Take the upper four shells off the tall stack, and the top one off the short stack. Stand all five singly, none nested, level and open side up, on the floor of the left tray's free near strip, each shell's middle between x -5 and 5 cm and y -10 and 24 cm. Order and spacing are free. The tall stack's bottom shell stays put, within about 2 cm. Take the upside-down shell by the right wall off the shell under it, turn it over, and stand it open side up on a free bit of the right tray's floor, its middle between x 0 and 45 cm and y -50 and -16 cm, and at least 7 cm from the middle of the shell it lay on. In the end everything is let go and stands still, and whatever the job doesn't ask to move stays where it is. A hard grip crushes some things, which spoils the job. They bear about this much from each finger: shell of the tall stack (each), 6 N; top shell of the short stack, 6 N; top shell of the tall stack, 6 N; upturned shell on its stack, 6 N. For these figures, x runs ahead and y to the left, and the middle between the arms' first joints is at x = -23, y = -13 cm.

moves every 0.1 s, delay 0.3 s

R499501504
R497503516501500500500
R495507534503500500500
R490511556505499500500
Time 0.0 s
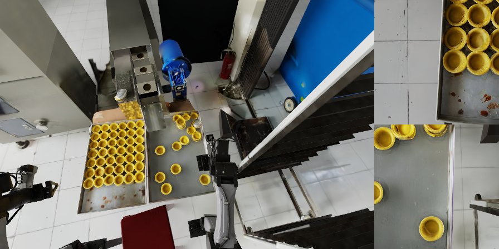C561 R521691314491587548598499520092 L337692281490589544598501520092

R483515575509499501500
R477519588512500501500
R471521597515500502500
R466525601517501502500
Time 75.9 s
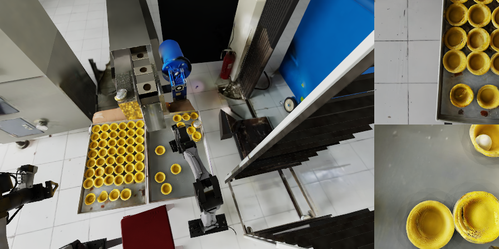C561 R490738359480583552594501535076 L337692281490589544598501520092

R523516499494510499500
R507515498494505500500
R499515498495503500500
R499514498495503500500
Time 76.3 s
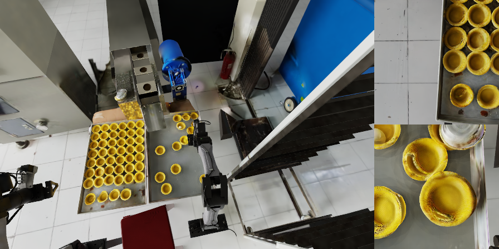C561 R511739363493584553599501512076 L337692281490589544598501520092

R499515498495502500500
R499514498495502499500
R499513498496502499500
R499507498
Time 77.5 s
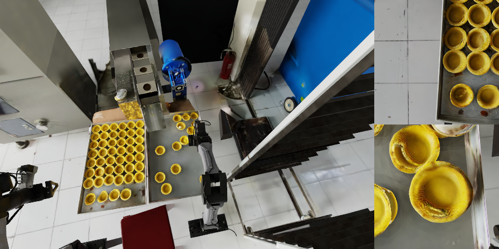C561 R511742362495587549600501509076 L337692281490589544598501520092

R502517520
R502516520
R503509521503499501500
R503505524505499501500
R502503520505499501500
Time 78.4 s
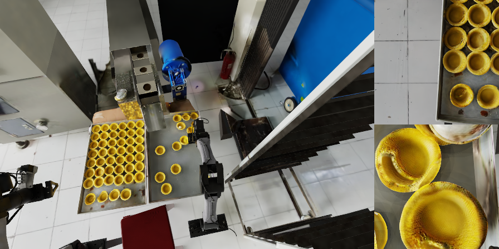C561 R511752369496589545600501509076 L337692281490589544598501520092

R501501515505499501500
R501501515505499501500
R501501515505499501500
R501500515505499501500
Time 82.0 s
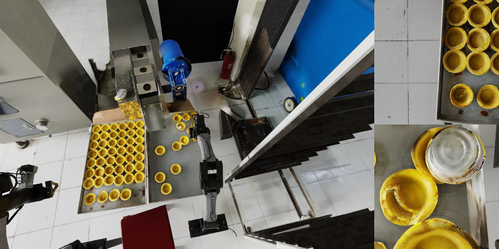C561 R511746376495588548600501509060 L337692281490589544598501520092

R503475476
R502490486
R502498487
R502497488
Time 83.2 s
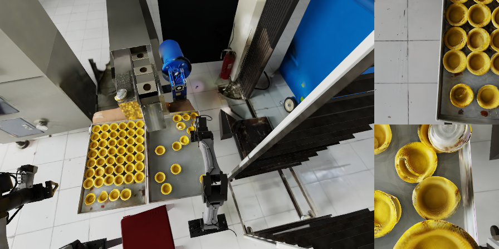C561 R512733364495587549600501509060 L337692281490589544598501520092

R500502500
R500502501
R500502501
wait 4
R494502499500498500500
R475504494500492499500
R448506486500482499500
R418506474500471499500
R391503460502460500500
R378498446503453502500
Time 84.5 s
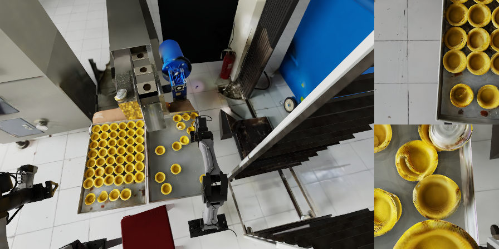C561 R505737361492589545599500517060 L337692281490589544598501520092

R375495431505448503500
R379495418506445505500
R389497405505444506500
R402498397505445506500
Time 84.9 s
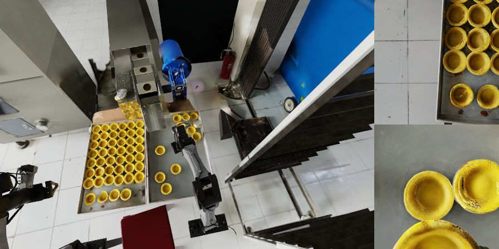C561 R473741345476591535584501555060 L337692281490589544598501520092

R418497396505448507500
R435496400504452508500
R451495412504458509500
R464493431503467509500
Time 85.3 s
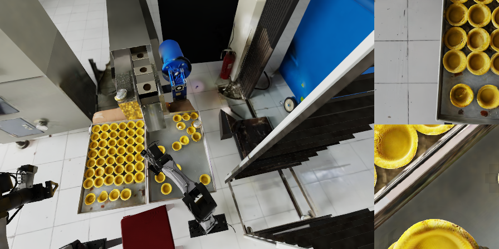C561 R441744311460591515540503592060 L337692281490589544598501520092

R475492454503477508500
R483490477503486507500
R488490491503492507500
R490490496502495507500
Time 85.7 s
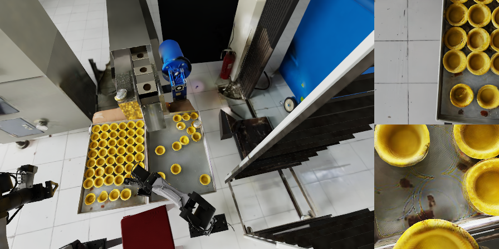C561 R430746286456590498504504600060 L337692281490589544598501520092

R490490496502496506500
R491490496501497506500
R491490497501497506500
R492491497501497505500
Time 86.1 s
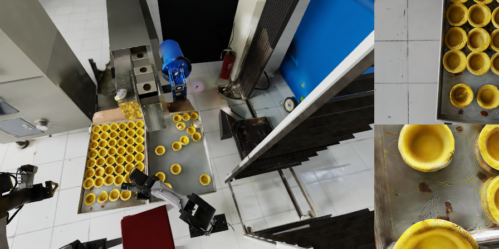C561 R430745285455589498500503600060 L337692281490589544598501520092

R494494497501498504500
R496498497
R498500498
hold
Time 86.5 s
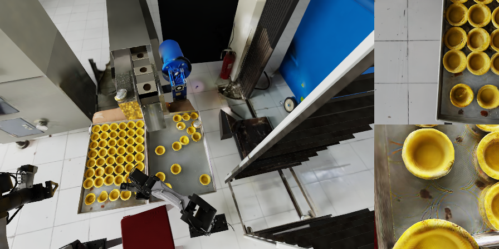C561 R428743285451587498498502600060 L337692281490589544598501520092

hold
hold
hold
R498509499
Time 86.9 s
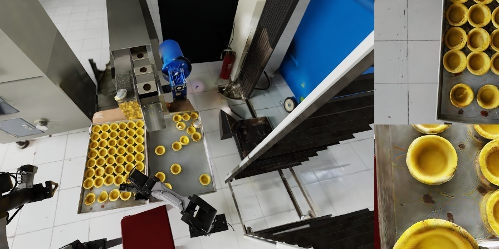C561 R427743284450586497497501600060 L337692281490589544598501520092

R495518498
R492525497
R489530497
R489533499
R491536501499502497500
R493533503499503497500
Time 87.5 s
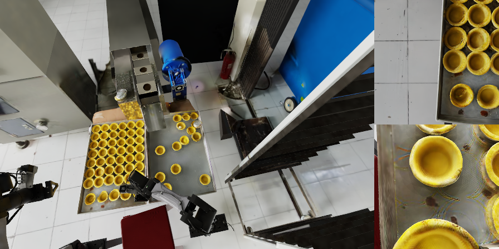C561 R425745282448585497495500600060 L337692281490589544598501520092

R494529504499503497500
R496525504499503497500
R498523503499503497500
R500521502499503497500
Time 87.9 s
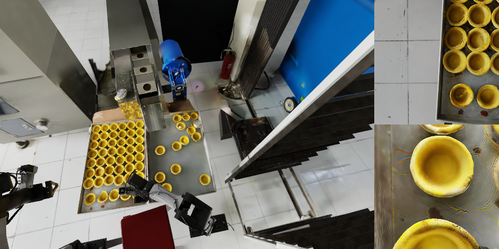C561 R423753282448585497494500600060 L337692281490589544598501520092

R500520502499503496500
R501519502499503496500
R501518502499503496500
R502517502499503496516
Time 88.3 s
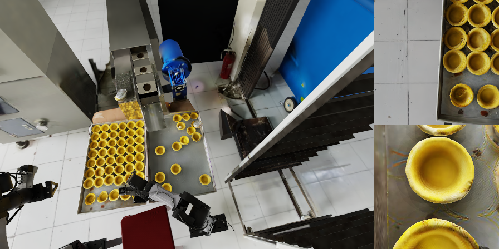C561 R422754282447585497494500600060 L337692281490589544598501520092

R502517502499503495516
R503517502498503495510
R504515502499503495500
R503508503500502497500
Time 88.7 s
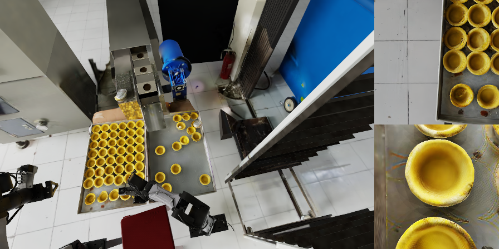C561 R421755282447585497495501600075 L337692281490589544598501520092

R501502503
R503489502
R506477502
R516459502
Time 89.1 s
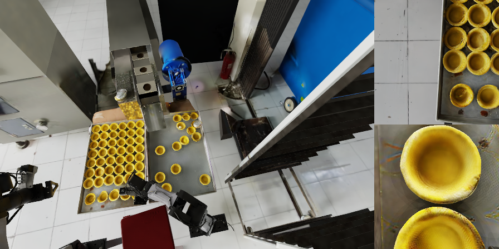C561 R422758282450586497496502600075 L337692281490589544598501520092

R525441502
R522445502
R516459503
R511481500
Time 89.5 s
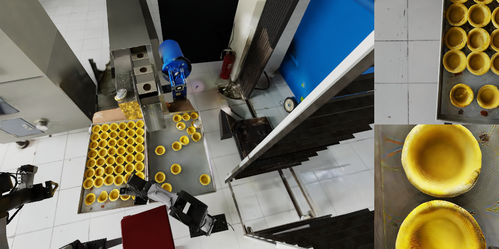C561 R425754281452587496497502600075 L337692281490589544598501520092

R510492498499498498500
R508491500
R505490501
R502488501
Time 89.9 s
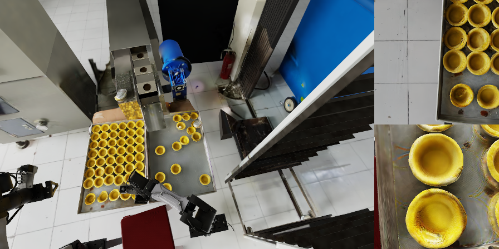C561 R427746282450587498498501600075 L337692281490589544598501520092

R499489500
R497492499
R498497498
R499500498
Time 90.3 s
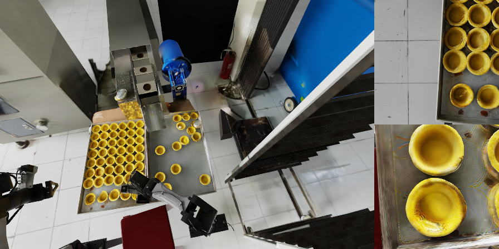C561 R429744283451587498497501600075 L337692281490589544598501520092

R499501498
hold
hold
hold
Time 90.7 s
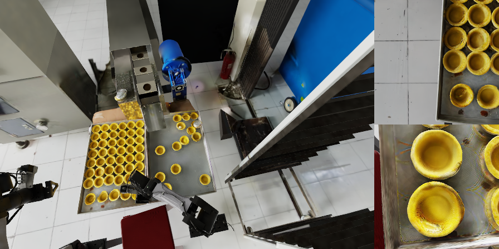C561 R428743282450587498496501600075 L337692281490589544598501520092

R500501507500503500500
R501501526501509500500
R504500555502518501500
R510501588503529501500
R521507616504539500500
R539513635505547499500
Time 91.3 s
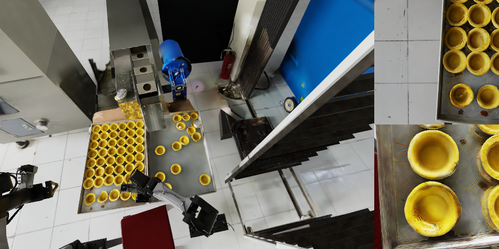C561 R429741288448586501501500600075 L337692281490589544598501520092

R531514599505536499500
R545511606507539500500
R563509617509544500500
R550508596508535500500
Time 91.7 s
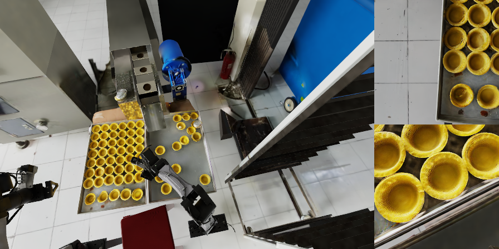C561 R441741324452585523542499591075 L337692281490589544598501520092

R579511607509543500500
R597511604509545500500
R571510580508535500500
R591512581509539499500
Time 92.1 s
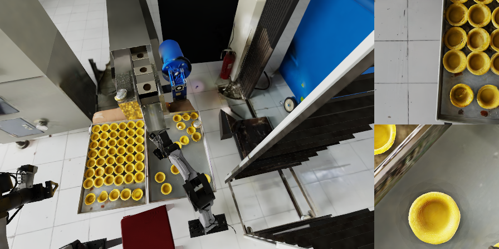C561 R462741355465582545575495566075 L337692281490589544598501520092

R599512571509539499500
R604511569510539499500
R601512558509536499500
R575512540507528498500
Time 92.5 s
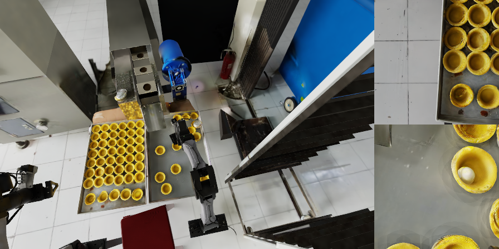C561 R486742375481580557592494540075 L337692281490589544598501520092

R537510524506517498500
R510510516504509498500
R501510513504505498500
R501511512503505498500
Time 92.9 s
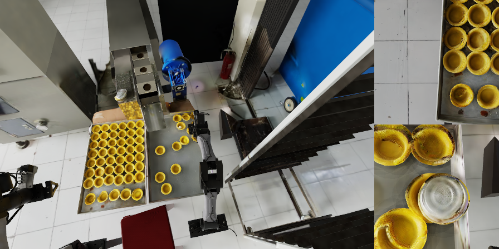C561 R514743387499577564599492511075 L337692281490589544598501520092

R501511511503504497500
R501512511503504497500
R501510509502504498500
R501506507502503498500
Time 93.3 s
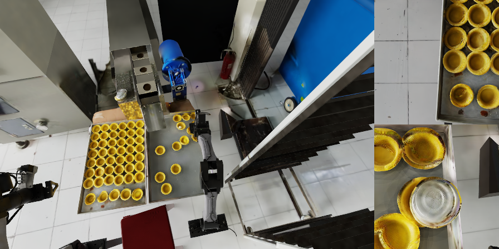C561 R514743388500576565599493509075 L337692281490589544598501520092

R501499504
R501496503
R501496502
R500498500
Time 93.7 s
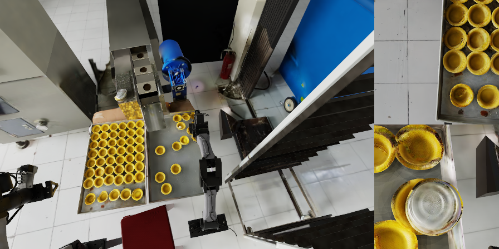C561 R515746390503575566599490506075 L337692281490589544598501520092

hold
hold
hold
R500509508499499501494
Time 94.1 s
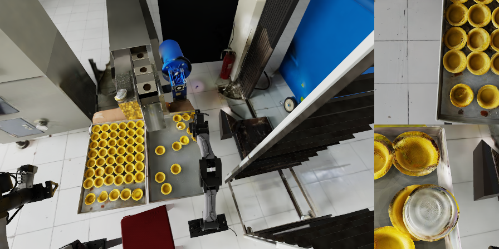C561 R515745390504574567599490505075 L337692281490589544598501520092

R501517515499499501494
R501519515
R502524512
R502521511
R502516513
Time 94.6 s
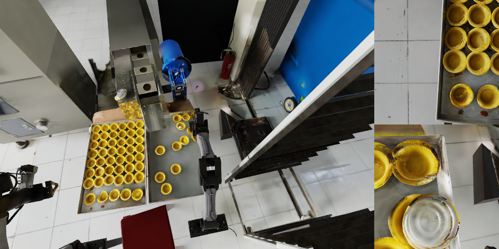C561 R515747394504573568599490505070 L337692281490589544598501520092

R501513509
R502513506
R501512506
R501512506
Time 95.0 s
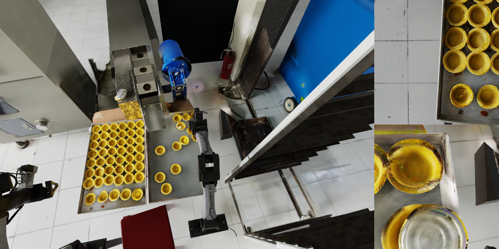C561 R514752398504574567599490505070 L337692281490589544598501520092

R501513506
R502513503
R502513503
R501513503
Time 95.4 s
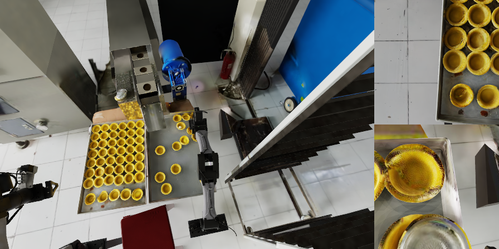C561 R514753400504573568599490505070 L337692281490589544598501520092

R501512502
R502511500
R502510498497499500500
R502509498
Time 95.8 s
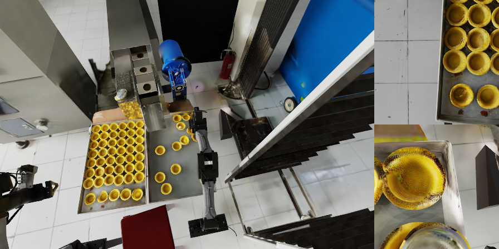C561 R514754402504573568599490505070 L337692281490589544598501520092

R502509498
R503510497497499500500
R502509497497499500500
R501507497
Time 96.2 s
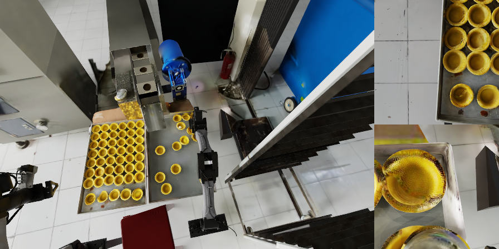C561 R514754403504573568599490505070 L337692281490589544598501520092

R501505497
R501503497
R501502497
R501502497
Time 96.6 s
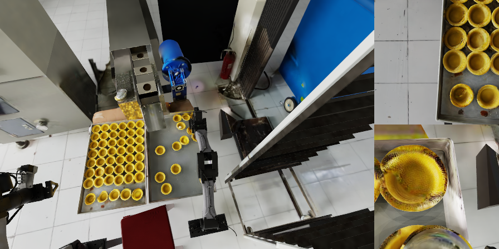C561 R514756403504574568599490505070 L337692281490589544598501520092

R501502498
hold
hold
hold
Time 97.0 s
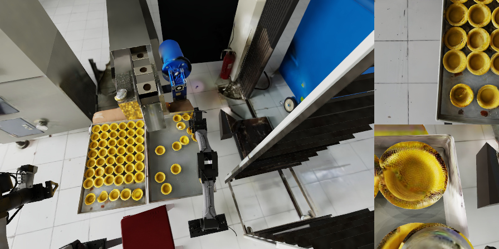C561 R514757402504574567599489505070 L337692281490589544598501520092

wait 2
R500500500500500501487
R500500500500500500487
R500500500500500500493
hold
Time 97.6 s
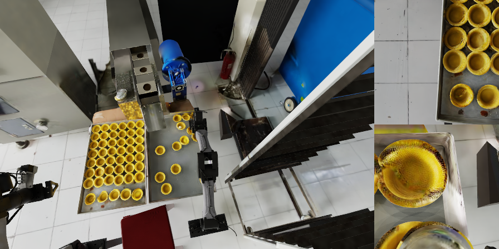C561 R514757402504575567599490506065 L337692281490589544598501520092

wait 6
R500500500500500500506
R500500500500500500506
hold
hold
